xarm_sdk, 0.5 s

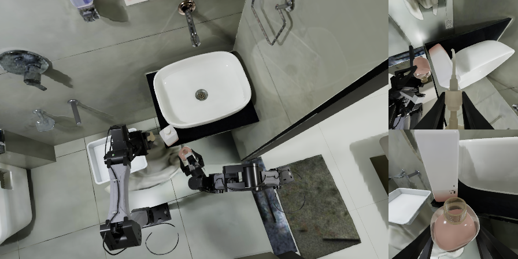R 231 56 32, 94 24 -25, 25 -97 -1, 66. L 322 185 194, 34 -55 -76, 91 -3 42, 28. Camera 48 64 1193, 25 -7 -97, -28 -96 0
right.set_servo_cartesian([230.9, 55.6, 31.5, -177.0, -75.3, 11.4])
right.set_gripper_position(610)
left.set_servo_cartesian([321.9, 184.6, 193.8, 151.3, 29.5, 73.3])
left.set_gripper_position(256)

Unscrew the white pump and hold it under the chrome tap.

right.set_servo_cartesian([242.4, -41.4, 60.5, -183.1, -74.6, 4.8])
right.set_gripper_position(239)
left.set_servo_cartesian([391.5, 157.3, 217.0, 131.2, 7.8, 55.1])
left.set_gripper_position(0)
